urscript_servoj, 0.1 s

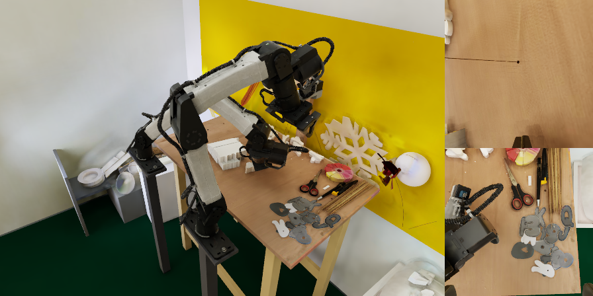R joints -13 78 98 -83 -7 -12, 281 -271 310, 46 2 -89, 2 -100 -1, 94. L joints -53 139 106 -60 -45 -30, 366 -55 24, 54 45 -71, -21 -75 -63, 0. Camera -314 -764 740, 47 68 -56, 82 -57 0
servoj([-0.2206, 1.3594, 1.7121, -1.4527, -0.1241, -0.2071]) # right
rq_move(0) # right
servoj([-0.9223, 2.4262, 1.8505, -1.0385, -0.7847, -0.5197]) # left
rq_move(255) # left

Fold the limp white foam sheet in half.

servoj([-0.9198, 2.4224, 1.8497, -1.0351, -0.7682, -0.5217]) # left
